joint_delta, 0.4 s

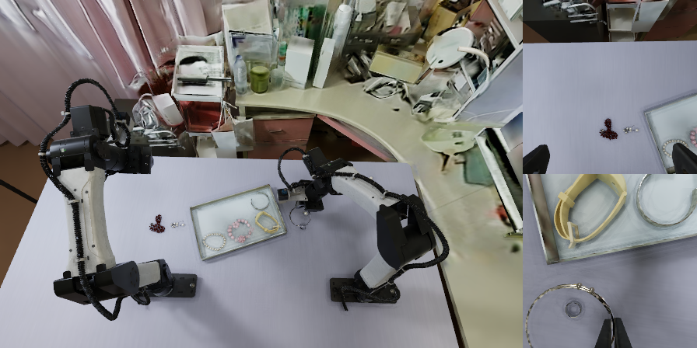R joints 27 97 64 -51 -21 -71, 256 -113 78, -7 36 -93, 99 16 -2, 3. L joints 13 77 97 -83 5 12, 276 361 313, 47 2 -88, 1 -100 -2, 94. Camera -107 14 967, 48 0 -88, 3 -100 1

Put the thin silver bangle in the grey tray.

R671569580597573852497 L500500500500500500501
